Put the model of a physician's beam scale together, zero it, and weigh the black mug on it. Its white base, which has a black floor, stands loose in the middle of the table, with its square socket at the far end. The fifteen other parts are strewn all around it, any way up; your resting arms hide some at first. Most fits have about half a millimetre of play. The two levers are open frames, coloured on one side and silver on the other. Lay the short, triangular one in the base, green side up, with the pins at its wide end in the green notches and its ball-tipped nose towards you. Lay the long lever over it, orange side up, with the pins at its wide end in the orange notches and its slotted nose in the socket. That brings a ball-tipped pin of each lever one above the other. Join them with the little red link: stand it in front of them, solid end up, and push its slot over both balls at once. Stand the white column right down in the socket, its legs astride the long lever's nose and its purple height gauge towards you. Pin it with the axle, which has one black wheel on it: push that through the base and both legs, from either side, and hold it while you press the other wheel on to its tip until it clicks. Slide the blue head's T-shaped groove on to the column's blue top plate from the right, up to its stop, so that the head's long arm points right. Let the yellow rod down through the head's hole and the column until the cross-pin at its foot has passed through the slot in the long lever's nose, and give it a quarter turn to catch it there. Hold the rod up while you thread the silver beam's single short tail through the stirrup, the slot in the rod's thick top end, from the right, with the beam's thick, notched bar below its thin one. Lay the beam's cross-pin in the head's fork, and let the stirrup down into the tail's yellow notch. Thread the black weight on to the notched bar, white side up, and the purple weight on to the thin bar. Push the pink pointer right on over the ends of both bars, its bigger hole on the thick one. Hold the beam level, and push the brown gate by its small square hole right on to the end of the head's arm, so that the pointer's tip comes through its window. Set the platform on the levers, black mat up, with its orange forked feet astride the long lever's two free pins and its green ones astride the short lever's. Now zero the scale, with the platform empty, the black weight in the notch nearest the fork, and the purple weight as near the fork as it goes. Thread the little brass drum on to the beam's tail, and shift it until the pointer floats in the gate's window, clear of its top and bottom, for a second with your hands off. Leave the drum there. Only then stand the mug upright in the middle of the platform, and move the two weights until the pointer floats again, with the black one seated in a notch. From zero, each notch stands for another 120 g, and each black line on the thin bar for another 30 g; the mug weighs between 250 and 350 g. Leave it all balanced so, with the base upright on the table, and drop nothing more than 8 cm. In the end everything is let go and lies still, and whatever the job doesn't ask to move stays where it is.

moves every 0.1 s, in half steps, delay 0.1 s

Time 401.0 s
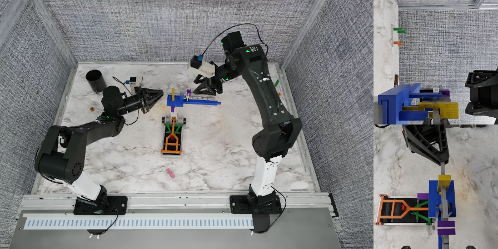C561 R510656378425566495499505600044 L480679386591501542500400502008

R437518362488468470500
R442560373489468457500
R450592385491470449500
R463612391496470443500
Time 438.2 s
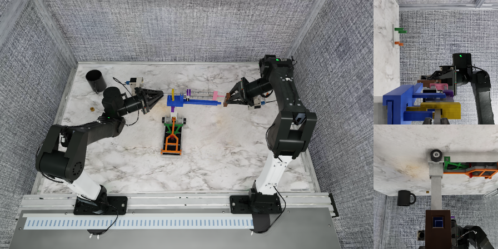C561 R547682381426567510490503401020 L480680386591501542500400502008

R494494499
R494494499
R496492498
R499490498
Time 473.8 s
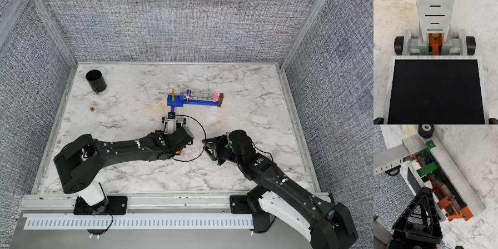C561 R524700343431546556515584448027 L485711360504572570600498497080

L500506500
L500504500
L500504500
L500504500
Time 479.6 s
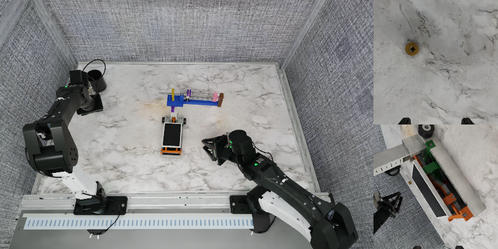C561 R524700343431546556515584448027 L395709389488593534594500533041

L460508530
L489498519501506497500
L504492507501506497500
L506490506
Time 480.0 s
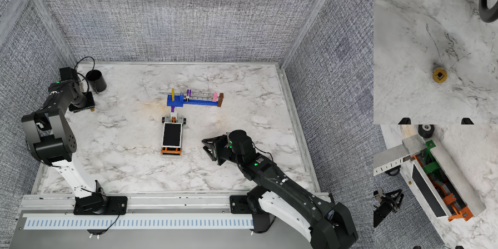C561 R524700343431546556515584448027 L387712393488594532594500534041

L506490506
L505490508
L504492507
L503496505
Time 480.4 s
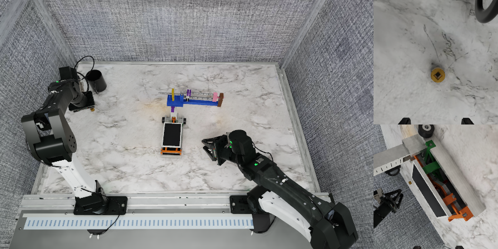C561 R524700343431546556515584448027 L387711394489594532594500533041

hold
hold
hold
hold
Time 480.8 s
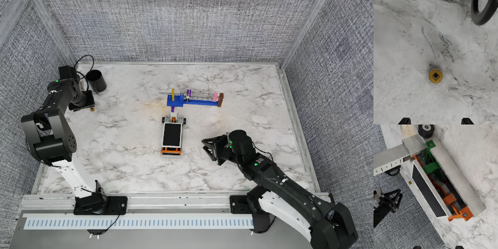C561 R524700343431546556515584448027 L387711394490594533595499533041

L496526512501502502500
L492546524504502502500
L492544524
L492546522503502501500
L494542513
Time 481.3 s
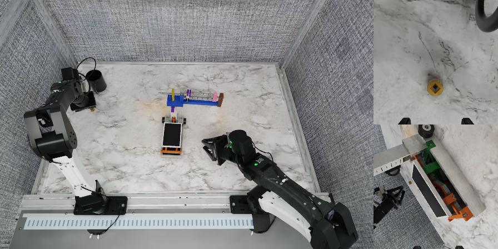C561 R524700343431546556515584448027 L387716397490594532595499532041

L495534510
L496534505
L497532502
L496526498
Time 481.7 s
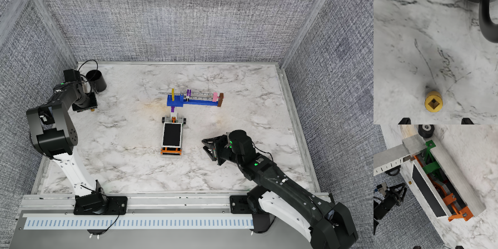C561 R524700343431546556515584448027 L386720399490594533595499531041

L498522497
L497514495
L497512495
L498512494
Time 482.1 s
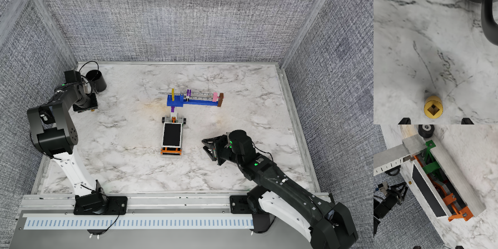C561 R524700343431546556515584448027 L386722399490594534595499531041

L497512492
L496518498
L495518503
L494518509
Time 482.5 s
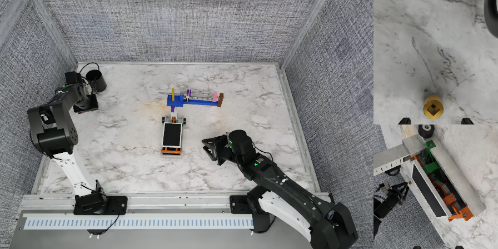C561 R524700343431546556515584448027 L386723399490594533595499531041

L494518509
L494516506
L494516506
L494512506
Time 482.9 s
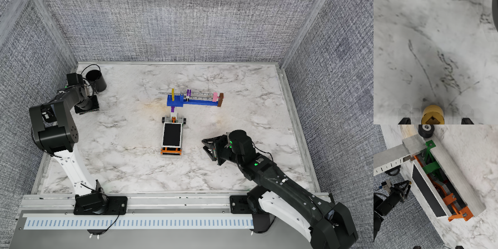C561 R524700343431546556515584448027 L386727400490594533595499531041

L495510503
L496506500
L496502498
L496502498
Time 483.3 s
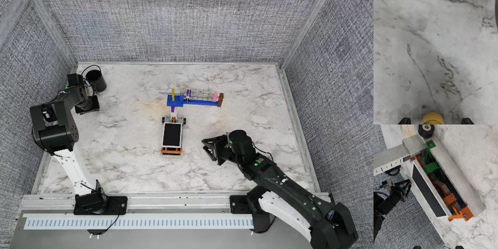C561 R524700343431546556515584448027 L386728400490594533595499531041

L496502498
hold
hold
hold
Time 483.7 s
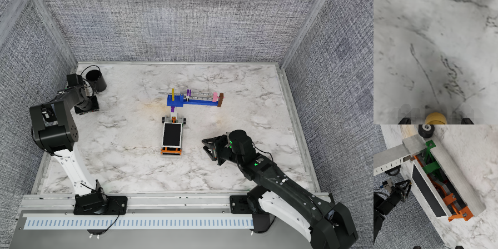C561 R524700343431546556515584448027 L385728400490594533595499531041

L500500500498502501460
L500500500498502501460
L500500500498500501483
L500500500497500499483
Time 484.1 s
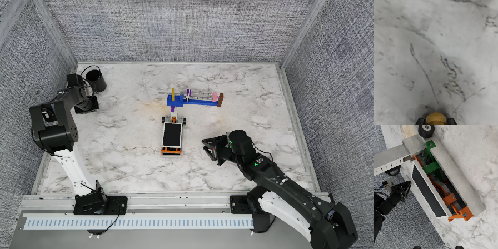C561 R524700343431546556515584448027 L385728400490594533595499531018

L500500500497500499483
hold
hold
hold
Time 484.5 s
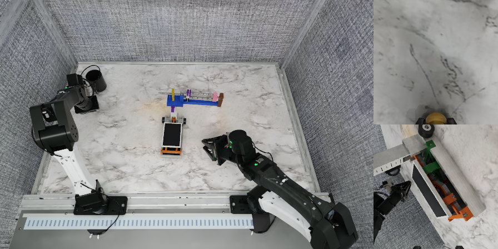C561 R524700343431546556515584448027 L385728400490594533595499531018

hold
hold
hold
R499490513525498486500 L511474502503496493490
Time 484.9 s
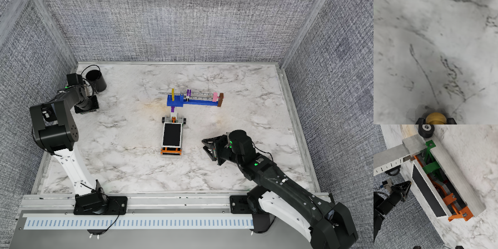C561 R524700343431546556515584448027 L385728400490594532595499531018

R500478526549496473500 L521448503505492485490
R493466530572492461500 L559424517512486466490
R493456533584492453500 L592400531523478452490
R492450529588494448500 L624382537530474436490
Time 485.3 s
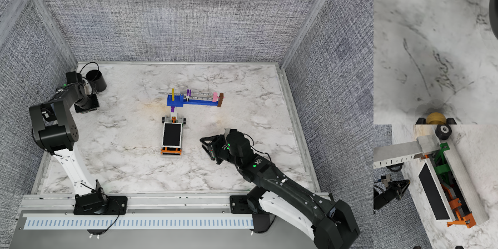C561 R521697344432542560527591468027 L388726400497595531593492535018

R497446528591498446500 L648364538532474424490
R504440524592504443500 L662362533528474415490
R507434522594510442500 L667366526522474409490
R513432513591516439500 L668374510512478404490
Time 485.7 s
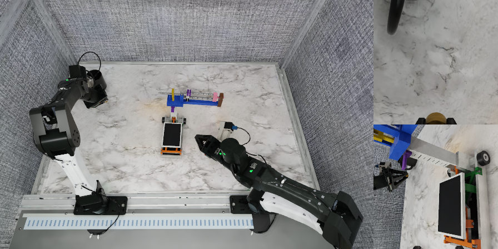C561 R517688345435528571550586511027 L408714404523588542580458544018

R519430507589522438500 L669378496505482401490
R531432497584530434500 L666380476494488399490
R540434491581536431500 L661378462487494399490
R548440479572542427500 L656370450479502402490
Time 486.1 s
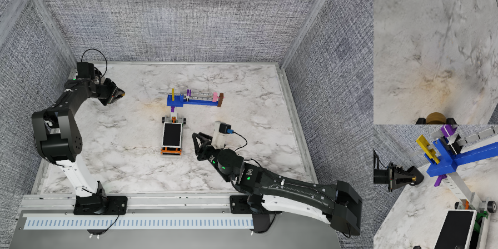C561 R514675342442511581570557543027 L433704402555571544549430552018

R554448470565544427500 L650366437474508405490
R553468464549540432500 L638366423469516411490
R548482464538536440500 L628370410465522416490
R543500482522530457500 L601386416470524431490
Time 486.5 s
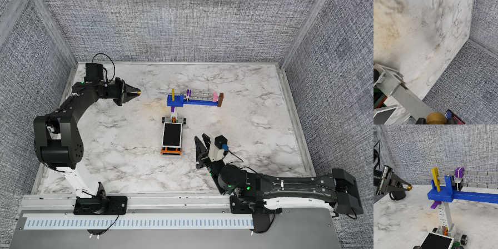C561 R516665333453498588587518546027 L455692394581548534517425564018

R534510497510522472500 L579400423474524445490
R526518507505516482500 L549422447486518464490
R518520505501510487500 L528442463496512476490
R511520502501506490500 L516456473503508486490
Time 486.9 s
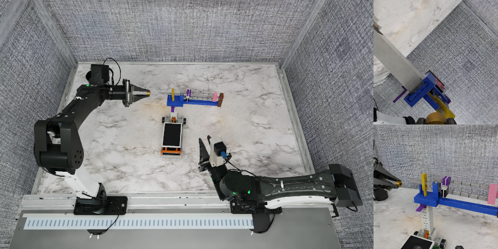C561 R519663331460496592591505540027 L466683385592532521506433574018

R508522502499506491500 L514462477505506490490
R506520501500504493500 L512462478509506492490
R503514501 L510462479509506492490
R501508502 L510466482508506495490
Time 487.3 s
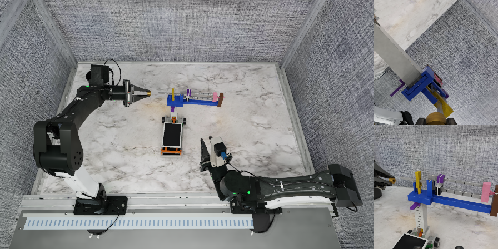C561 R520664332463497593593502537027 L467681384593529520504434575018

L508478490507504496490
L505494497
hold
L498506501
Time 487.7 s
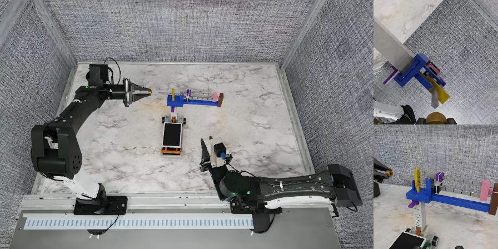C561 R521665332463497593593501537027 L468677382595526519504431572018

L498506501
L498506501
L498504501
hold
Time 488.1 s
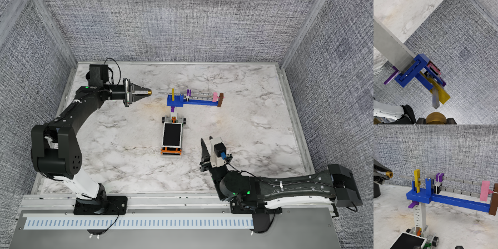C561 R521665332463497593593502537027 L468677382595526519504431573018

hold
L506502501497500502490
L513502501496498505490
L518500502496498505490
L521498503494498506490
L513496506496496505490
L510494508498496504490
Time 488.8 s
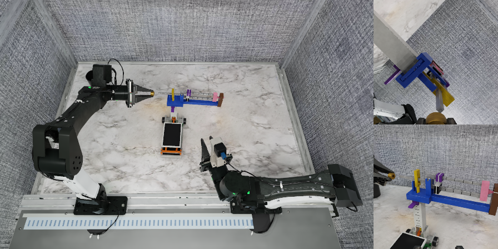C561 R521665332463497593593502537027 L471678381595527517506433574018

L511490510
L513488509
L511488510
L507488510503496505490
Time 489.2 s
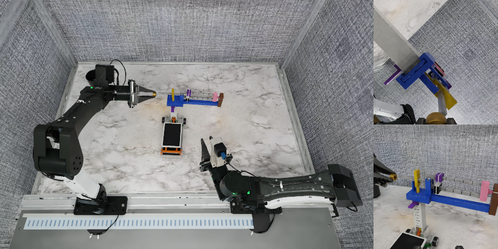C561 R521665332463497593593502537027 L473678380595528516506435576018

L503488512503496505490
L503488512505496504490
L502488511
L504490509
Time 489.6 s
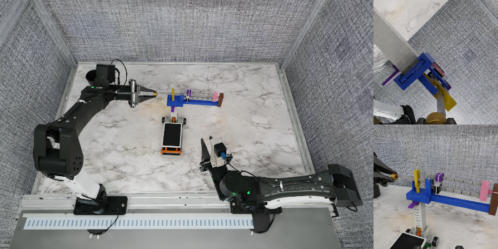C561 R521665332463497593593502537027 L473678381594528517506435575018

L504490509
L504490509
L504490509
L504490509
L504490509
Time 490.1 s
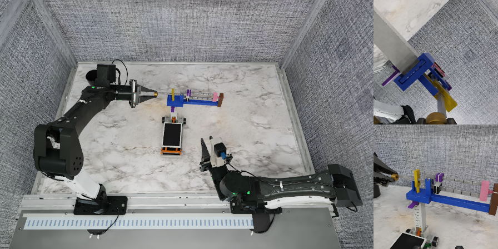C561 R521665332463497593593502537027 L474678381594529517506435576018

L502490511
L501490509
L500490507
L500490507
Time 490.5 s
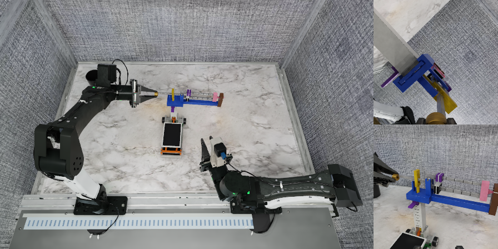C561 R521665332463497593593502537027 L474678381594529517506435576018

L500488507
L500490504
L501492502
hold
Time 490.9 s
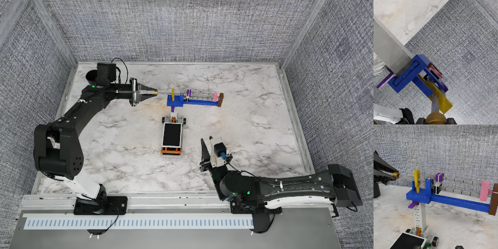C561 R521665332463497593593502537027 L474677382594529519506434575018

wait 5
L502500499
hold
hold
hold
hold
L503502501
hold
L504502500
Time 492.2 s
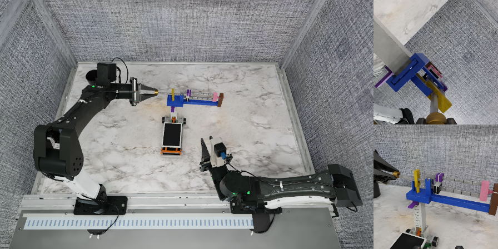C561 R521665332463497593593502537027 L475676382594529519506433574018

L503504501
L502504499
L502504499
L503504498
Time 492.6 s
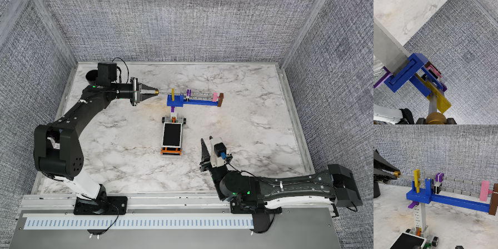C561 R521665332463497593593502537027 L475676382594529519506433574018

L503504498
L505504497
L505504497
L505504497
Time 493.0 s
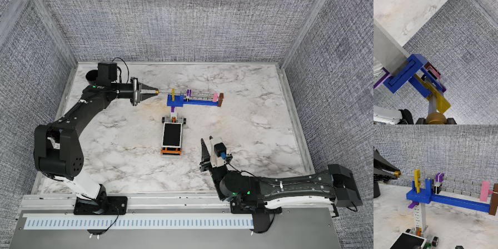C561 R521665332463497593593502537027 L475676382594529519506433574018

L507506496
L508506495
L507506496
L504506495
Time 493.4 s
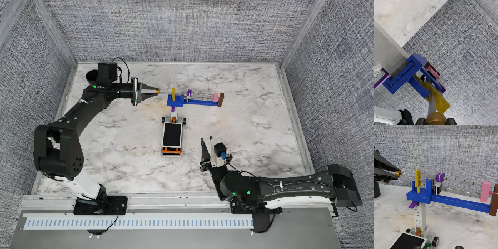C561 R521665332463497593593502537027 L476676382594529519506433574018

L502506496
L502506496
L502506496
L502504496
